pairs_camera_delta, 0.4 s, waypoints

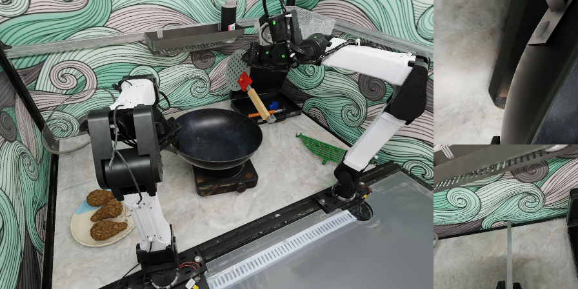R 97 -287 804, -54 -21 81, 84 -4 55, 4. L -127 16 748, 32 60 73, 79 -59 15, 5. Camera 665, -1 -77 -64

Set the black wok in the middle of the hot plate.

R: position x=+0 y=+0 z=+0 grip=-4 | L: position x=+16 y=-3 z=-5 rotation rx=+2.9 ry=+3.3 rz=-2.4 grip=-5
